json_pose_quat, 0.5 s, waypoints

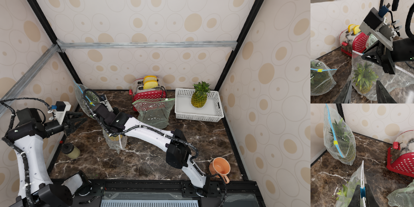R 324 187 271, 77 36 -53, 43 -90 1, 8. L 245 282 333, 66 -67 -33, -71 -70 0, 39. Camera -121 -71 878, 64 1 -77, 1 -100 -1
{"right": {"position": [0.324, 0.187, 0.271], "rotation": [0.101, -0.853, -0.196, -0.473], "gripper": 0.008}, "left": {"position": [0.245, 0.282, 0.333], "rotation": [0.223, 0.754, -0.315, 0.532], "gripper": 0.039}}

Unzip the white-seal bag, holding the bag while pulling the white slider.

{"right": {"position": [0.325, 0.188, 0.298], "rotation": [0.099, -0.851, -0.198, -0.476], "gripper": 0.000}, "left": {"rotation": [0.223, 0.753, -0.315, 0.532], "gripper": 0.040}}
